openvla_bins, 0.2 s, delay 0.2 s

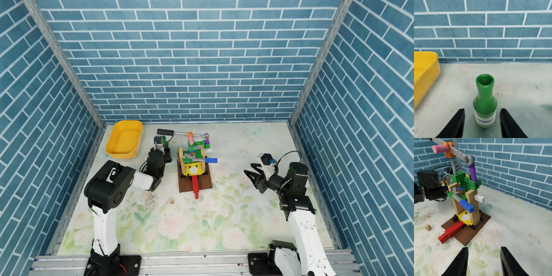R 168 122 793, -69 -34 64, 70 -54 47, 39. L -226 42 1034, -5 -61 79, 100 -3 3, 42. Camera 914, 0 -64 -77

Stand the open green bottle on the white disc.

128 128 128 128 128 128 110 129 120 134 129 129 128 120
